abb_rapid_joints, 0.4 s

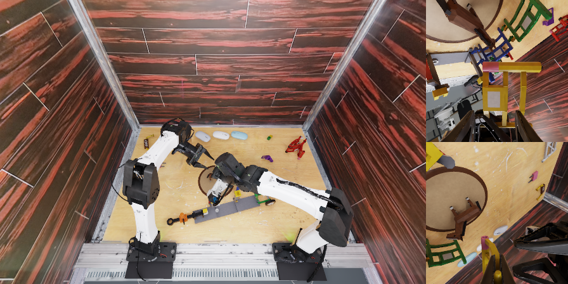R joints 55 92 74 -30 9 -107, 273 38 198, 50 45 -74, 19 78 60, 7. L joints -16 113 99 -74 54 -55, 327 73 202, -21 -78 -59, 68 -55 49, 44. Camera -114 51 911, 62 0 -78, 0 -100 0
T_ROB_R: MoveAbsJ [55.2,91.9,74.0,-30.2,8.8,-107.2], vmax, fine, tool0;
T_ROB_R: g_MoveTo 7.1;
T_ROB_L: MoveAbsJ [-15.8,112.7,99.2,-74.0,54.0,-55.3], vmax, fine, tool0;
T_ROB_L: g_MoveTo 43.5;

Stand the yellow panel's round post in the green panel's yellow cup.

T_ROB_R: MoveAbsJ [54.2,88.4,71.1,-28.1,6.8,-102.2], vmax, fine, tool0;
T_ROB_R: g_MoveTo 0.0;
T_ROB_L: MoveAbsJ [-15.8,112.7,99.4,-74.2,54.1,-55.2], vmax, fine, tool0;
T_ROB_L: g_MoveTo 42.7;
